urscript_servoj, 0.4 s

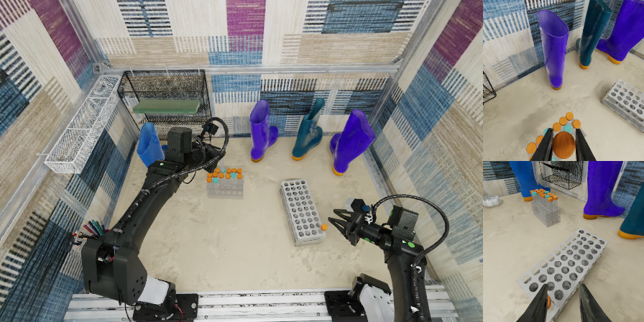R joints -26 42 28 -36 -64 -49, 220 -242 175, 64 69 -35, 74 -67 3, 32. L joints -15 84 76 -23 25 11, 411 129 285, 65 -60 -47, -66 -75 5, 20. Camera -114 60 889, 62 0 -78, -2 -100 -1
servoj([-0.4503, 0.7286, 0.4807, -0.6220, -1.1205, -0.8569]) # right
rq_move(167) # right
servoj([-0.2583, 1.4611, 1.3315, -0.3991, 0.4279, 0.1977]) # left
rq_move(199) # left

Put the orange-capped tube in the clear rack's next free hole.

servoj([-0.6272, 0.9422, 0.5450, -1.1471, -1.2791, -1.5543]) # right
rq_move(166) # right
servoj([-0.2062, 1.4725, 1.2746, -0.3862, 0.5297, 0.2615]) # left
rq_move(217) # left
